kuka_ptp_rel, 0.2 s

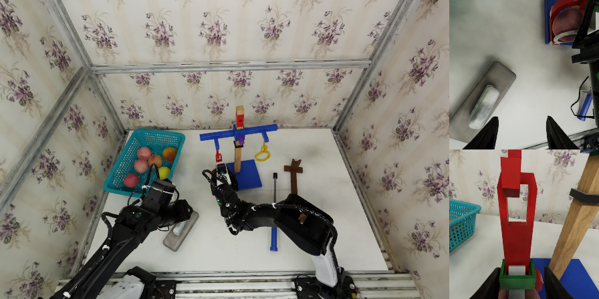R joints 53 118 61 44 46 6, 399 41 144, 98 12 -13, 13 -99 6, 45. L joints -24 57 47 -48 8 -39, 222 176 155, 42 -34 -84, 11 -90 42, 51. Camera -113 27 923, 63 0 -78, -2 -100 -1

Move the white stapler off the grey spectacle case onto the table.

R: PTP_REL {A1 1.90, A2 -5.47, A3 -3.24, A4 -11.40, A5 1.27, A6 7.30}
R: GRIP(46.1)
L: PTP_REL {A1 0.96, A2 6.62, A3 4.37, A4 -6.07, A5 -2.05, A6 9.94}
L: GRIP(51.7)
